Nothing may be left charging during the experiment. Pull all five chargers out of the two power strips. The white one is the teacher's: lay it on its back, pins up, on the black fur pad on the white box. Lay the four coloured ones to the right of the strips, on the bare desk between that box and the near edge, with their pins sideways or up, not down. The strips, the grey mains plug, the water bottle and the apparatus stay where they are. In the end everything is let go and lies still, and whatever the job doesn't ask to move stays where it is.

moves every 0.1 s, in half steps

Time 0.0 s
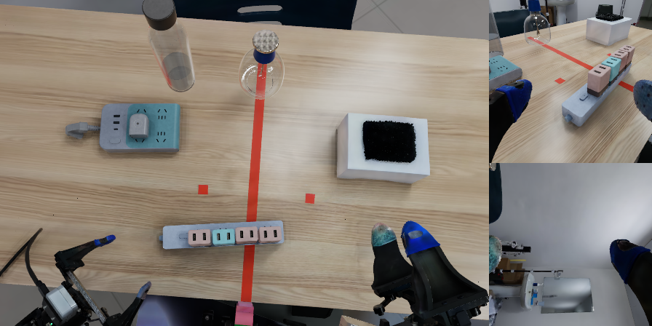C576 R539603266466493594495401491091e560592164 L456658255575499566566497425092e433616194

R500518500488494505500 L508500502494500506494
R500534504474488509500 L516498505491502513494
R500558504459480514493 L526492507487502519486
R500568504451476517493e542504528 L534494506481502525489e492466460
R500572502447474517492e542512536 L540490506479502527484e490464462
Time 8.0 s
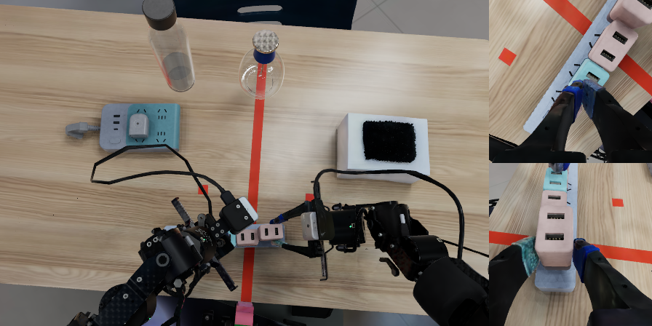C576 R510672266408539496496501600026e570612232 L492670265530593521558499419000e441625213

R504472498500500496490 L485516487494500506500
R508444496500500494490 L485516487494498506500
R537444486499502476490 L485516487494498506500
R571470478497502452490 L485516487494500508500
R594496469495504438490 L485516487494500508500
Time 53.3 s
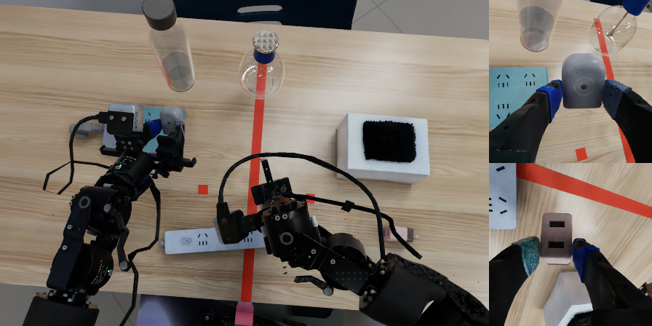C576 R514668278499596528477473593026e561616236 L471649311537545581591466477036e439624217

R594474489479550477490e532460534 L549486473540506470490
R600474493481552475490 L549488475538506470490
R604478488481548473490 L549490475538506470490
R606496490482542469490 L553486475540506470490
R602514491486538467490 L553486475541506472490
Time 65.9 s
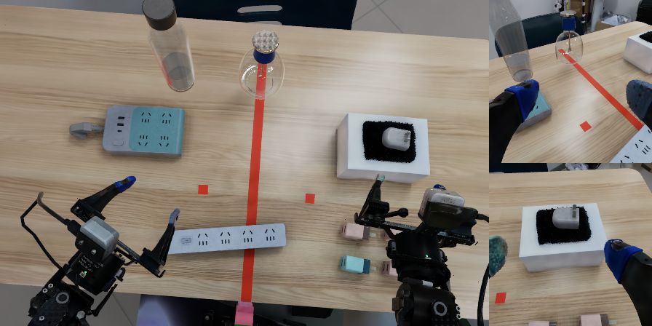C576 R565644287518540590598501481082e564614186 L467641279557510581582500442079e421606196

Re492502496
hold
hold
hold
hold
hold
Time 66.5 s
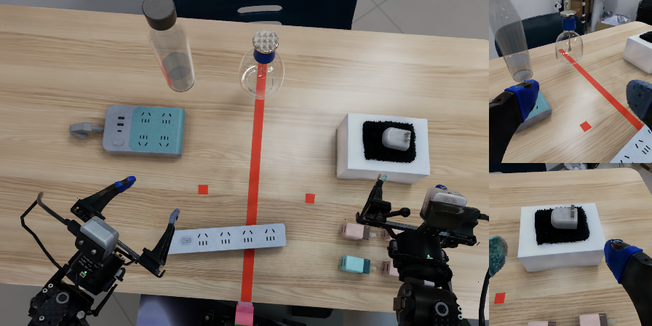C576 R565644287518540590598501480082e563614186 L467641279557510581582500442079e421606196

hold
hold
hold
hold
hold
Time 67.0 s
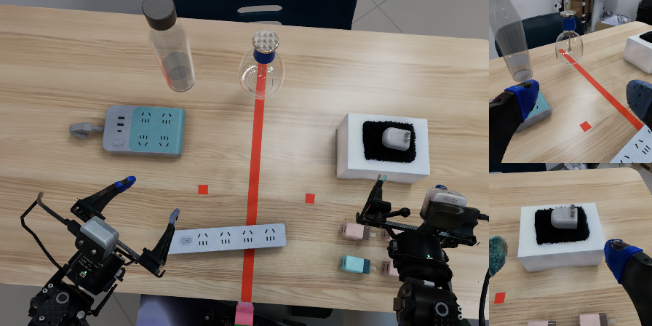C576 R565644287518540590598501480082e563614186 L467641279557510581582500442079e421606196

hold
hold
hold
hold
hold
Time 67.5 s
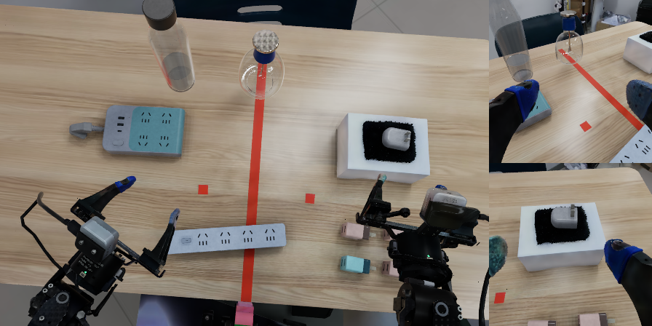C576 R565644287518540590598501480082e563614186 L467641279557510581582500442079e421606196

done
